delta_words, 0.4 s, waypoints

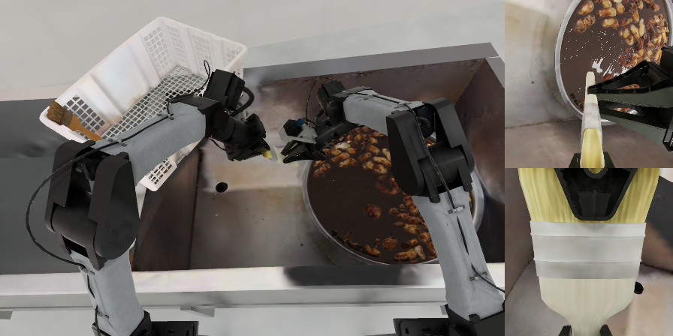R 4 690 422, -85 48 -23, -28 -4 96, 19. L -46 622 408, 51 84 17, 81 -53 23, 12. Camera 693, -10 86 49, 99 12 0

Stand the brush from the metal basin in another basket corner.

R right 0 open 27 L right 1 up 2 away 1 tipaway 1 close 12
